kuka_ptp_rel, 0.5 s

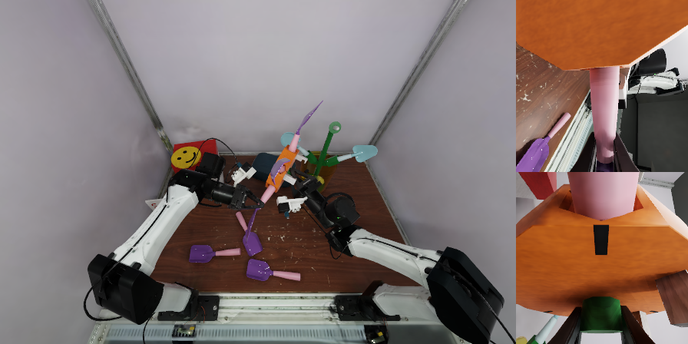R joints 37 79 37 57 1 -95, 345 -51 315, 79 56 23, -23 -6 97, 32. L joints -18 84 81 -61 67 -6, 241 64 296, -14 -93 -34, -40 -27 88, 17. Camera -49 63 800, 64 1 -77, 0 -100 -1

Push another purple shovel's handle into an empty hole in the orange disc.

R: PTP_REL {A1 -0.14, A2 0.07, A3 -0.05, A4 0.11, A5 -0.11, A6 0.03}
R: GRIP(0.0)
L: PTP_REL {A1 0.06, A2 0.32, A3 0.25, A4 -0.39, A5 0.28, A6 0.36}
L: GRIP(0.0)
